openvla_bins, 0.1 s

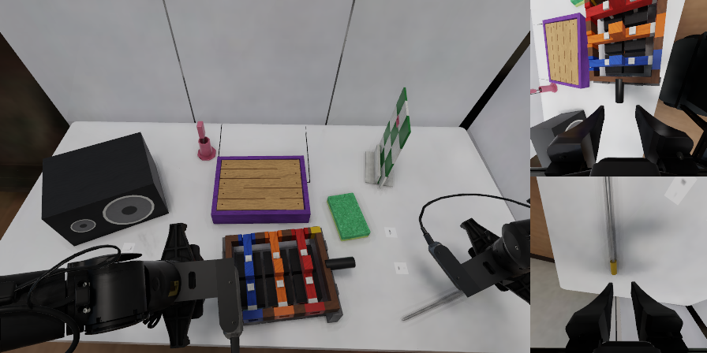R 424 176 573, 32 42 85, -38 -76 53, 29. L -110 169 493, 14 28 95, 10 95 -30, 50. Camera 637, 0 -61 -79

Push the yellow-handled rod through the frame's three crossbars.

128 129 127 128 128 129 78 128 128 128 128 128 128 128
